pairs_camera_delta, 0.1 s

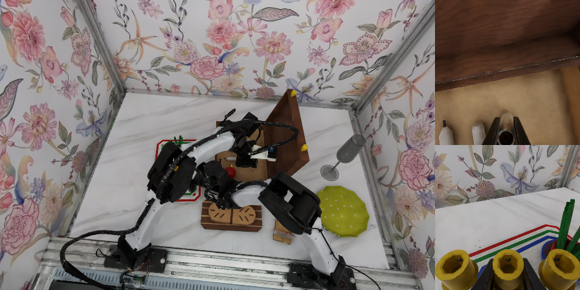R -150 90 894, -89 -25 38, 42 -75 50, 26. L 143 73 946, 48 52 71, -20 85 -49, 14. Camera 899, 2 -54 -84

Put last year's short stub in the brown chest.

R: position x=+3 y=+14 z=+17 rotation rx=-2.3 ry=+2.8 rz=-1.7 grip=-14 | L: position x=+7 y=+15 z=+1 rotation rx=-2.6 ry=+1.8 rz=+0.5 grip=-14
